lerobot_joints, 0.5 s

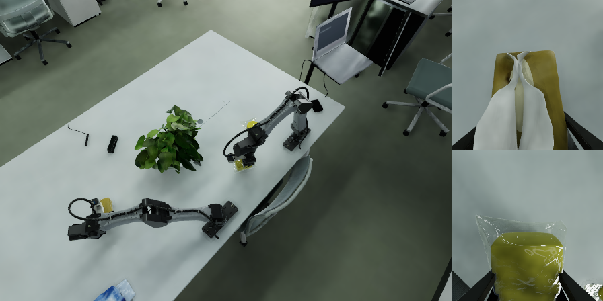R joints 74 104 71 -44 4 14, 112 31 61, 12 20 -97, 86 -51 0, 62. L joints 54 151 142 -68 37 79, 408 713 68, 59 -22 -78, -46 -88 -11, 82. Camera -266 579 1314, 34 -37 -86, -74 -68 0
{"right_j1.pos": 74.3, "right_j2.pos": 104.3, "right_j3.pos": 71.1, "right_j4.pos": -43.7, "right_j5.pos": 3.5, "right_j6.pos": 14.4, "right_grip.pos": 67, "left_j1.pos": 53.8, "left_j2.pos": 151.2, "left_j3.pos": 142.2, "left_j4.pos": -67.7, "left_j5.pos": 37.3, "left_j6.pos": 78.9, "left_grip.pos": 88}

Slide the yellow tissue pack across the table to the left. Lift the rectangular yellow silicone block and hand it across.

{"right_j1.pos": 68.2, "right_j2.pos": 90.1, "right_j3.pos": 54.2, "right_j4.pos": -30.9, "right_j5.pos": -3.3, "right_j6.pos": 17.8, "right_grip.pos": 59, "left_j1.pos": 53.5, "left_j2.pos": 141.2, "left_j3.pos": 125.5, "left_j4.pos": -67.1, "left_j5.pos": 38.2, "left_j6.pos": 85.1, "left_grip.pos": 81}
